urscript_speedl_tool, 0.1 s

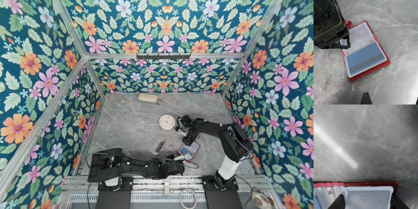R 226 895 368, 2 100 -1, 63 0 78, 57. L 137 822 223, 58 64 51, 48 24 -85, 0. Camera 911, 0 78 62, 100 0 0

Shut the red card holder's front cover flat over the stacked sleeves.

speedl(in_tool([0.000, 0.000, 0.000, 0.00, 0.00, 0.00]), a=5) # right
rq_move(114) # right
speedl(in_tool([-0.007, 0.002, 0.013, -0.05, -0.01, 0.73]), a=5) # left
rq_move(255) # left
